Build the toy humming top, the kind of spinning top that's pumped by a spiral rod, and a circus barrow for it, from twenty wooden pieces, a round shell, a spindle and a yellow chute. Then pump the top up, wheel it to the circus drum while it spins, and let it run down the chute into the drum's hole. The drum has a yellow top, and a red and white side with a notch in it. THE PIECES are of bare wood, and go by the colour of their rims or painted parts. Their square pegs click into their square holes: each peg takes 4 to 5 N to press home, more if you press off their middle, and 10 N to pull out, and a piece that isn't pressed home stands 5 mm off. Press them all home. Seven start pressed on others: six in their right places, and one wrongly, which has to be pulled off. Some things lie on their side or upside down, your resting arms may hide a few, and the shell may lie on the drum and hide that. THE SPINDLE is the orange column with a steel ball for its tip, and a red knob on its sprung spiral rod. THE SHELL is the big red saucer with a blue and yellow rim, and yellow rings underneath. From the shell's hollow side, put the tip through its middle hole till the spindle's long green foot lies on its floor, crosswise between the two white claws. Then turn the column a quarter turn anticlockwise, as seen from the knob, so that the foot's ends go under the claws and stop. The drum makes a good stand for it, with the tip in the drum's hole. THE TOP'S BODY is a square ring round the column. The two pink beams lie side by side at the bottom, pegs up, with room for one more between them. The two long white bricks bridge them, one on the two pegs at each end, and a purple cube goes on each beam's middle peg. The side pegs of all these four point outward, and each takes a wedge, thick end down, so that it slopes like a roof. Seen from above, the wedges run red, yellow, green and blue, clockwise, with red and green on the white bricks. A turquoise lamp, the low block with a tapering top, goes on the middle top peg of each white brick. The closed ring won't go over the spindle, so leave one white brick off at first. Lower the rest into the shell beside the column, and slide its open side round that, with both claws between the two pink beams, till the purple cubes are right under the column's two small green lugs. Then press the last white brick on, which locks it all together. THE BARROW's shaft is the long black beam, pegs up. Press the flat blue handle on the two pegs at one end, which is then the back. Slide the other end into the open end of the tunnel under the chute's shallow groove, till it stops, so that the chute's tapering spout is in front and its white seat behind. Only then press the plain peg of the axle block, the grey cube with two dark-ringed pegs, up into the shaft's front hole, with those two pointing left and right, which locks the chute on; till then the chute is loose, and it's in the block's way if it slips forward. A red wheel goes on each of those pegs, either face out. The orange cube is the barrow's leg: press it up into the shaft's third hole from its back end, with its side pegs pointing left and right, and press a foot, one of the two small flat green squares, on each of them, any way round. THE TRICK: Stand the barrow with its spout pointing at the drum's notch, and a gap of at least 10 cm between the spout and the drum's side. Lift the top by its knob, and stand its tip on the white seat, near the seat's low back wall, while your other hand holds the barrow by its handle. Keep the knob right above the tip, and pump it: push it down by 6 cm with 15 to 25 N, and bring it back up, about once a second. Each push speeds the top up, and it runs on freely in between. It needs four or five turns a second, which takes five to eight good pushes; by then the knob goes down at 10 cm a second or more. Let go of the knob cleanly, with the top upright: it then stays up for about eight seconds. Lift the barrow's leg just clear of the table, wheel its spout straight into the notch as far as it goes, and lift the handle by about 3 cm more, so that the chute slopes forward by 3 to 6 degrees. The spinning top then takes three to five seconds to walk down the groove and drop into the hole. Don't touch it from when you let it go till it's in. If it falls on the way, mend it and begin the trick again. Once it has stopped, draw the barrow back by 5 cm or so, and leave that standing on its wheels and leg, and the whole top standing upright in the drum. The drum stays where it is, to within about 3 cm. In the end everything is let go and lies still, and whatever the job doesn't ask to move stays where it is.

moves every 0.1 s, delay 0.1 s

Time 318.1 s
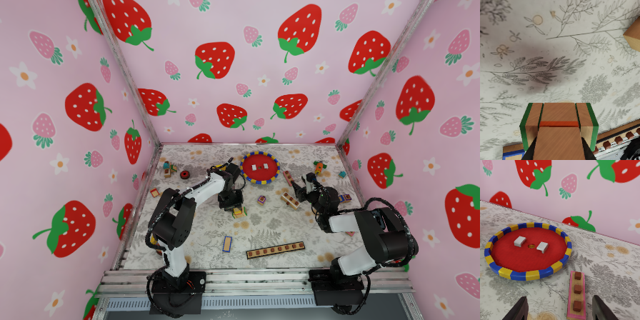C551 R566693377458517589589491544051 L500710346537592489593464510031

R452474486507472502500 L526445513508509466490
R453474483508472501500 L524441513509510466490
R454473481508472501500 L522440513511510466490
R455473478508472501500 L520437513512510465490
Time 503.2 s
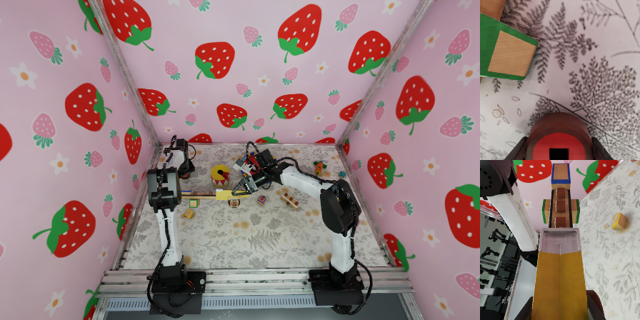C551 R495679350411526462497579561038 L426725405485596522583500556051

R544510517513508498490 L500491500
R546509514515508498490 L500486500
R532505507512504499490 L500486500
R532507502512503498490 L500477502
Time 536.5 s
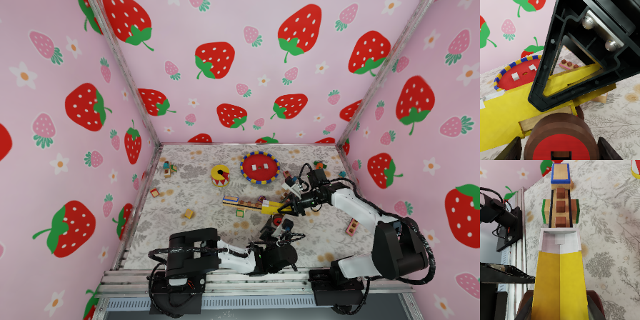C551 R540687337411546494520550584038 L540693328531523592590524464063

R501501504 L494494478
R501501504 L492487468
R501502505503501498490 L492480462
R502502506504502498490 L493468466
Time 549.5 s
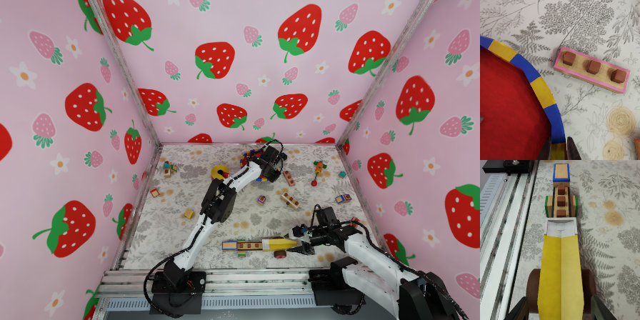C551 R547707309415553498498500600050 L549711398549580536560499420013

L505467510509500496490
L502484506505500498490
L500502502
L498515498498500502490
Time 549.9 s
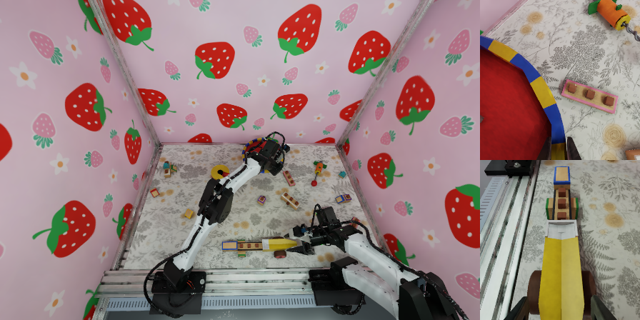C551 R547707308415552498498500600050 L551698401554572544560504420013

L497518496497500503490
L497517497497500503490
L497516497497500503490
L498513498497500502490
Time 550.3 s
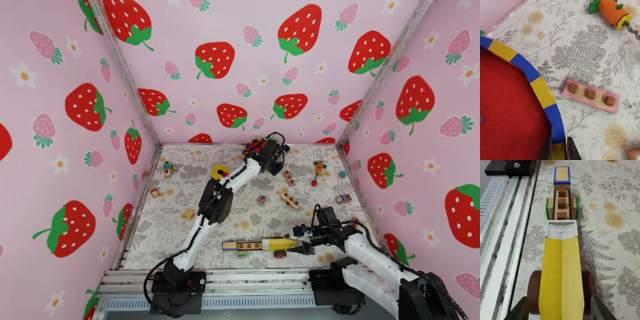C551 R547707308415552498498500600050 L551699401554572544560504420013

L498513497497500502490
L499513497497500502490
L499512497497500502490
L499510498
L499509499
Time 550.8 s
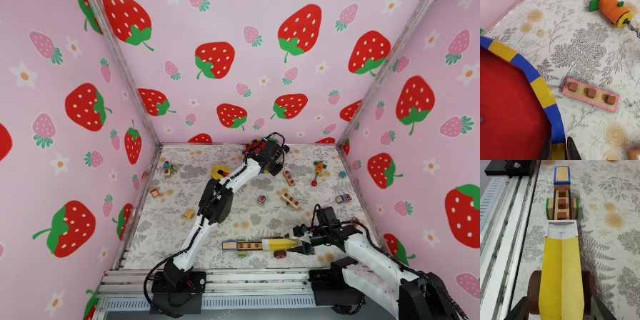C551 R547707308415552498498500600050 L550700401553573543560504420013

L499509499
L499508499
L500506500
hold
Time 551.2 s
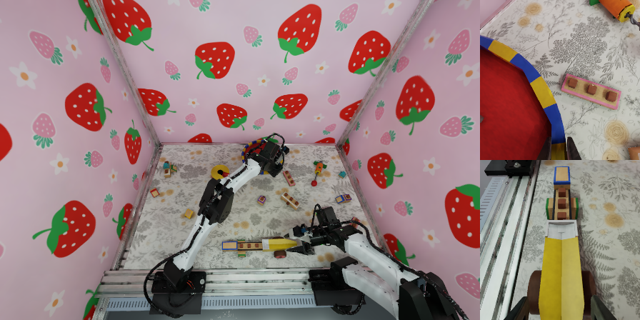C551 R547707308415552498498500600050 L550703400552575542560503420013

L501498501
L501495501
L501494501
L501494501
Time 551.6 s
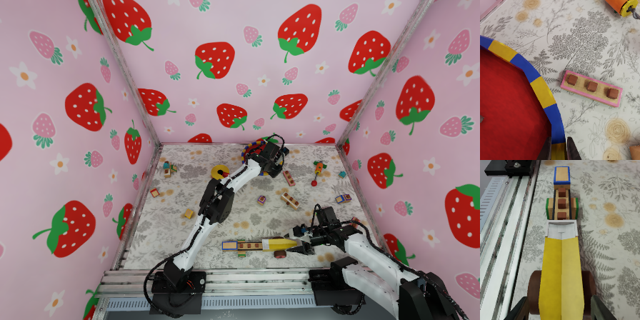C551 R547707308415552498498500600050 L550704400551575541560503420013

L501494501
L501494501
L501494501
L501495501
R503493501 L491489501501498499490
R505484501 L480484501500496499490
R507470500 L469480499500495500490
R508460497 L458472499500493500490
R507466493 L463465502502493499490
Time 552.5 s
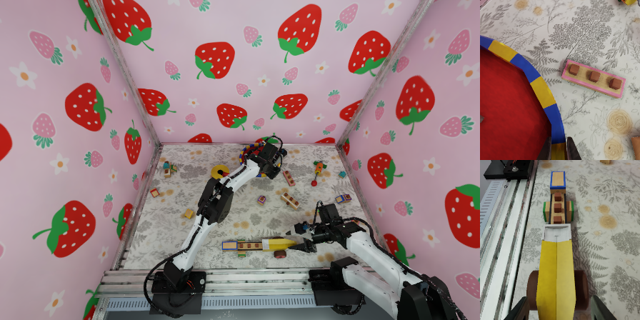C551 R549699311415553500500499600050 L544706398548578539561502421013

R506469498495501498500 L465462501503493498490
R506470505491504496500 L467467497502494499490
R505468513491506495500 L468477492500494500490
R508474522489510493500 L465482491500494500490
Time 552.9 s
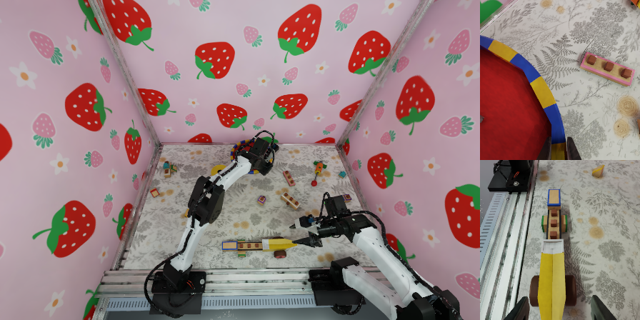C551 R550687314416554502502499600050 L535697399547577543566503425013

R511482527486513490500 L460485490499493501490
R511487526487513490500 L463485491499493501490
R512488529488514490500 L462482492500492500490
R514489531488516490500 L461483489500492500490
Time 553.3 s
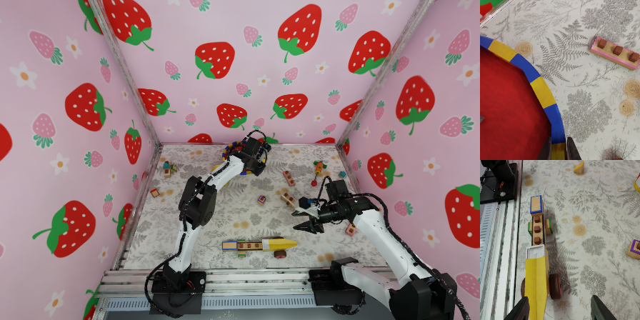C551 R551681322420560504512510599050 L526696397543579544569502428013

R513490529490515491500 L465487486500493500490
R515492532489515490500 L464489486500493501490
R516494533488516490500 L463492486500492501490
R516495530490515491500 L467494487500493501490
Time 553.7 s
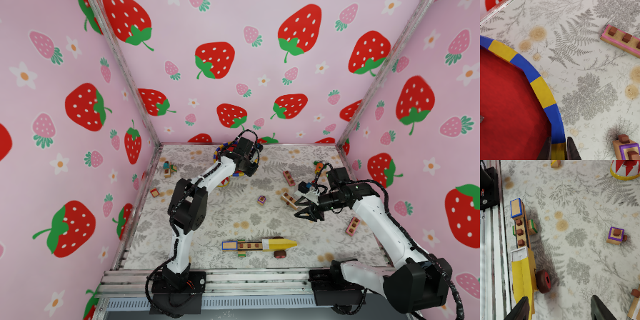C551 R555676334426567509528519594050 L515693392540580544573502432013

R517496531490516490500 L464497486500492500490
R519497532489517490500 L462500484501492500490
R517498530491515491500 L467501485500493500490
R520502531491517491500 L474504488500494500490
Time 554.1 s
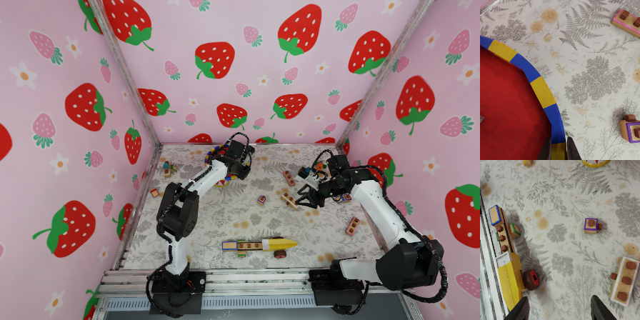C551 R559674346433573513543524587050 L504694387536582545577501436013

R521504532490518490500 L481507493501495500490
R519503528492516491500 L486508493501496500490
R521505531492517491500 L489506494501497500490
R523507531491519491500 L491500497501497500490
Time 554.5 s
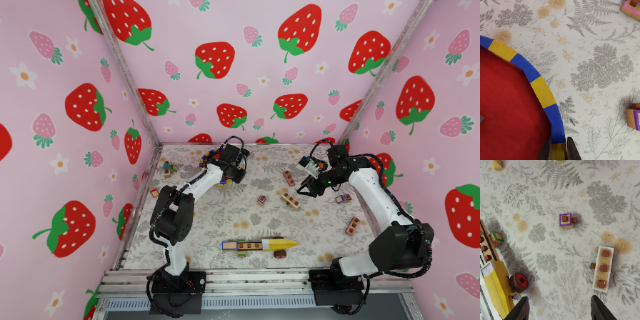C551 R563675355441579516557527577050 L501696385535582545578501437013

R520505526493516492500 L493496499502497500490
R522508529493517491500 L493496499502497500490
R524509530493519490500 L492496499502497500490
R521507526495516492500 L493496498502497500490
